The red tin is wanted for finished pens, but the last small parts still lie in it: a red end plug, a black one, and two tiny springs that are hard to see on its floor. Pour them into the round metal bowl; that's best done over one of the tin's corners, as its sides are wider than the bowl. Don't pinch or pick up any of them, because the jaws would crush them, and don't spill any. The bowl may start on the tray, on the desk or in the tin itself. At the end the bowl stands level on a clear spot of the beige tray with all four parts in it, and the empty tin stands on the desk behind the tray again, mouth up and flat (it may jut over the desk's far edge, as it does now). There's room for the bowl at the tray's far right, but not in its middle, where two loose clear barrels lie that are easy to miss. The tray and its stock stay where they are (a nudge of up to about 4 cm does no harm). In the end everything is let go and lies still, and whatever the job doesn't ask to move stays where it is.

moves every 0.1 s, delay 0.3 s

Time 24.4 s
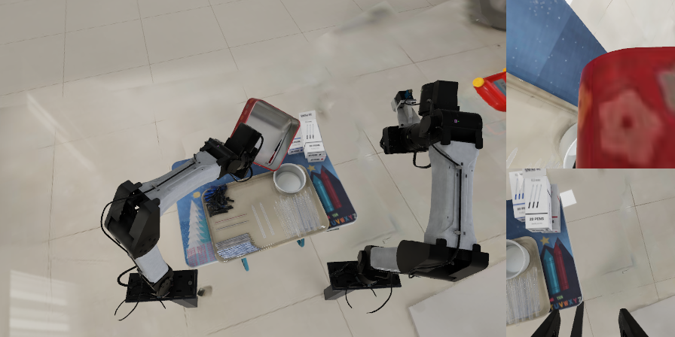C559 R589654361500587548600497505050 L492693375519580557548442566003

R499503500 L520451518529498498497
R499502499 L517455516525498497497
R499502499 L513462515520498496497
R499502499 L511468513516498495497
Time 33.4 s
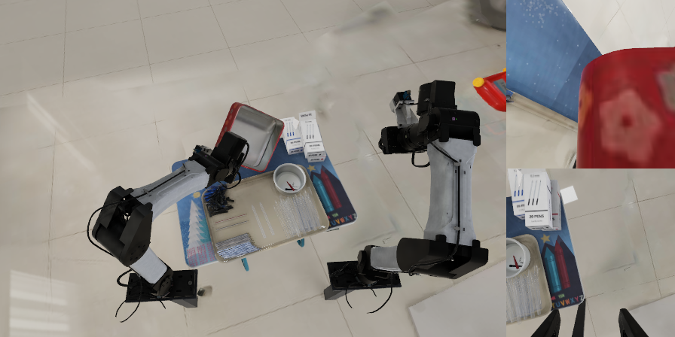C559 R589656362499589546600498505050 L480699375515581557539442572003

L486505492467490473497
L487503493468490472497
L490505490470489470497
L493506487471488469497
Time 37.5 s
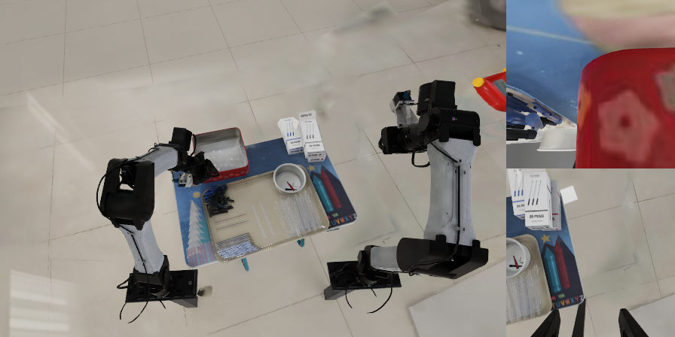C559 R589656362499589546600498505050 L464721375562577515478498598003

L499502492496500499526
L499503491495500499500
L499503491495500499500
L498503490494500500500
L498504490494500500500
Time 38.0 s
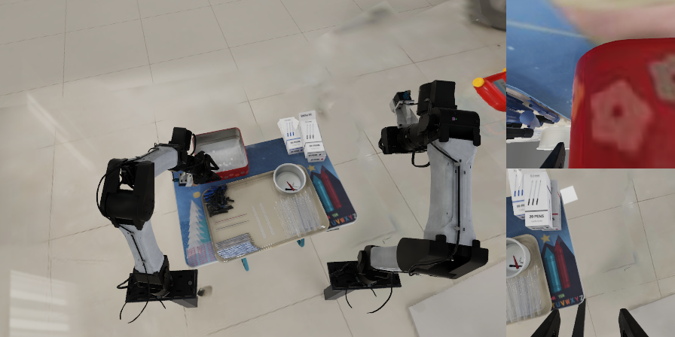C559 R589656362499589546600498505050 L465721376563576516479497598041

L498504490494500500500
L497498490494500500500
L497492489494500500500
L496475489494500500500
L495457491495500500500
L490444487496500500500
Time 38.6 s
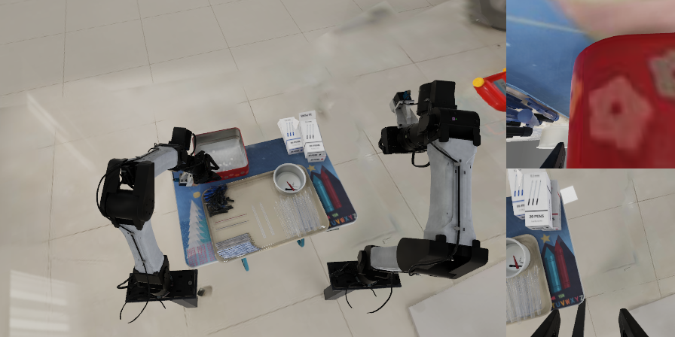C559 R589656362499589546600498505050 L465721376563576516479498598041

L486440480496500500500
L482455469494500500500
L481469463492501501500
L485483465491501501500
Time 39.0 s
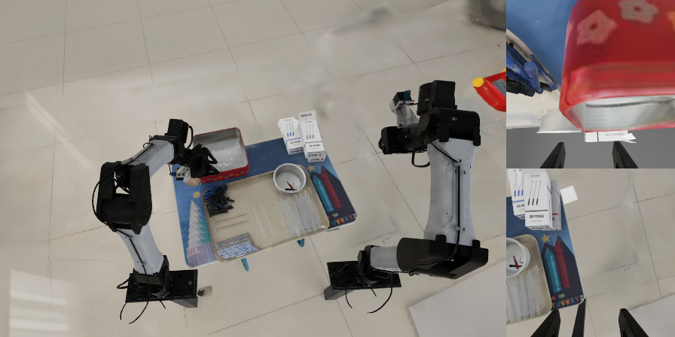C559 R589656362499589546600498505050 L463710377563576517478496598041

L490489470492501500500
L495494477493501500500
L497496481494501500500
L498498483494501500500
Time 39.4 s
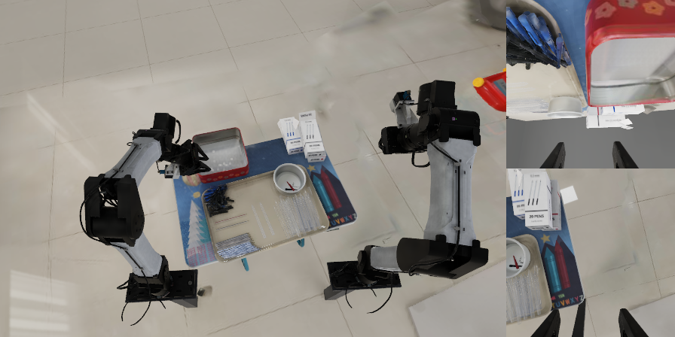C559 R589656362499589546600498505050 L458699372563576517477497597041

L498498485494501500500
L498498486495501500500
L498497486495500500500
L498497487495500499500
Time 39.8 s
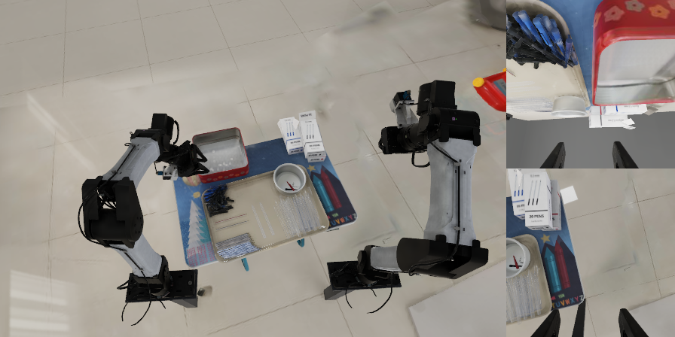C559 R589656362499589546600498505050 L457699370563576516478498598041

L499497487495500499500
L499497487495500500500
L499498487495500500500
L499498487495500500500
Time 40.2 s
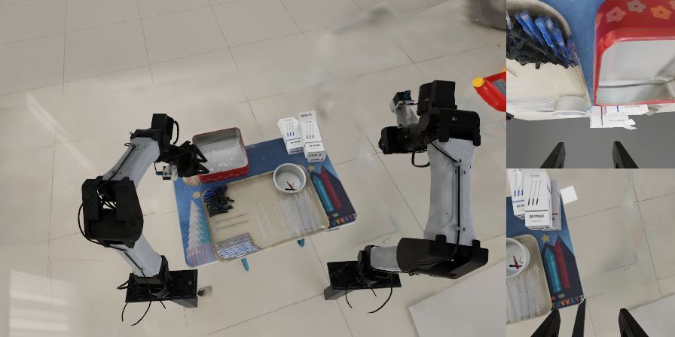C559 R589656362499589546600498505050 L457699370563576515478498598041

L499498487495500500500
L499498487495500500500
L499498487495500500500
L499498488496500500500
L499498491496500500500
L499500494
L499501496
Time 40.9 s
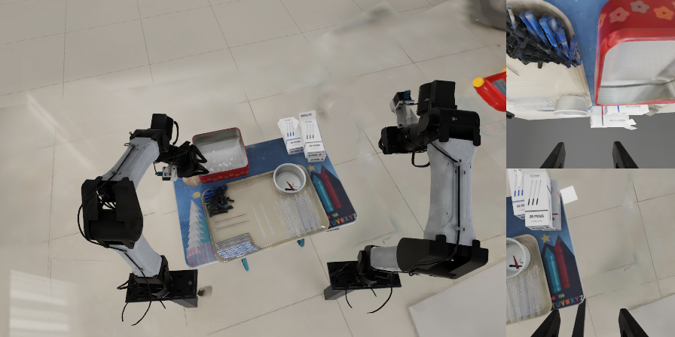C559 R589656362499589546600498505050 L457698369563576515478499598041

L499501498
hold
hold
hold
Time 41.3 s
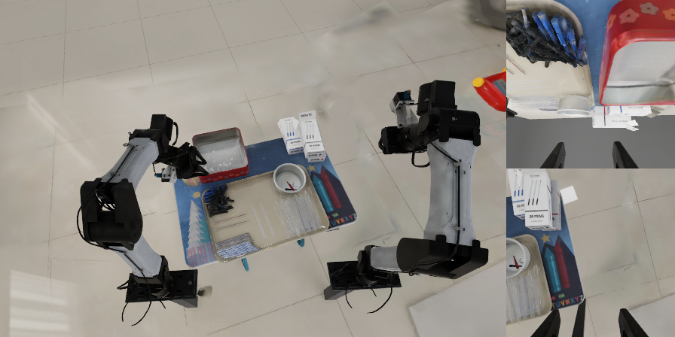C559 R589656362499589546600498505050 L457698368563577513478501598041

hold
hold
hold
hold
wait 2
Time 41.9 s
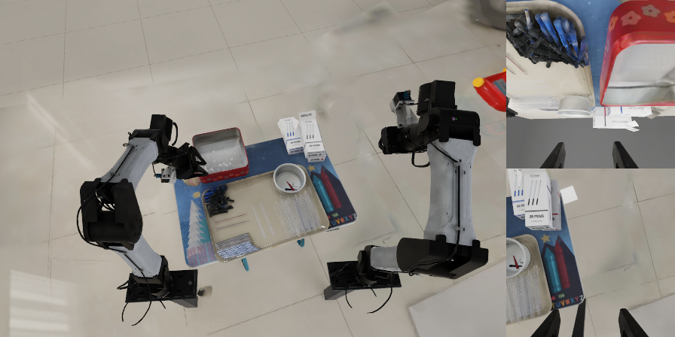C559 R589656362499589546600498505050 L457698367563577512478502598041

hold
hold
hold
hold
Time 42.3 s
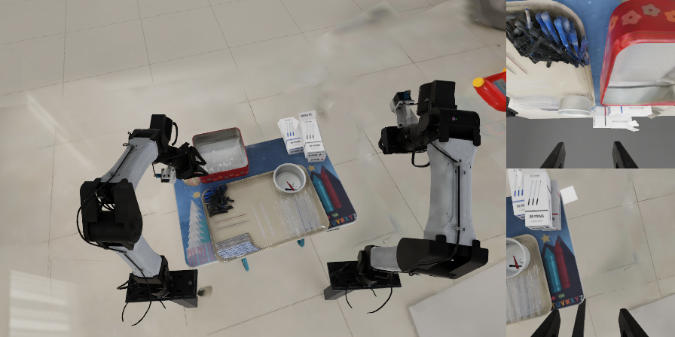C559 R589656362499589546600498505050 L457698367563577512478502598041

done
